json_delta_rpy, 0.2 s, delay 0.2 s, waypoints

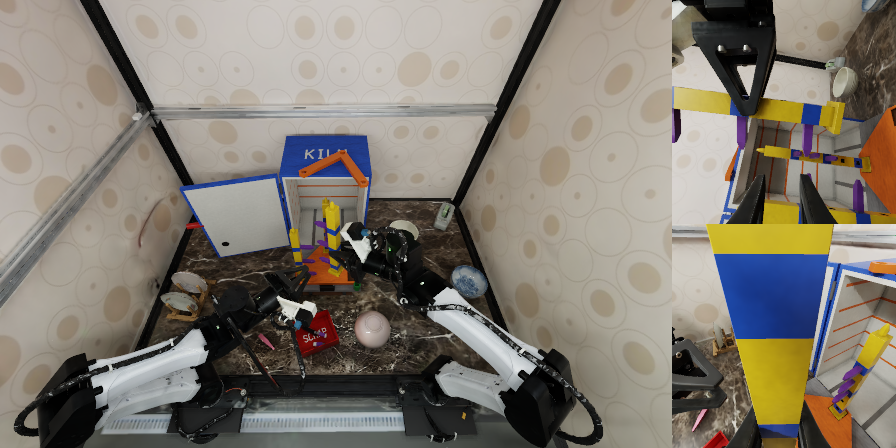R 265 -39 312, 49 85 -21, 87 -50 1, 22. L 223 43 269, 66 -75 1, -11 -11 -99, 25. Camera -145 -36 907, 64 0 -77, -1 -100 0

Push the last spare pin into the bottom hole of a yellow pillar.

{"right": {"position": {"x": 23.2, "y": -19.2, "z": -43.9}, "rotation": {"roll": -3.7, "pitch": -3.0, "yaw": 15.4}, "grip": 0.00}, "left": {"position": {"x": -2.4, "y": 6.6, "z": -37.1}, "rotation": {"roll": -3.8, "pitch": 14.5, "yaw": 0.7}, "grip": 0.28}}
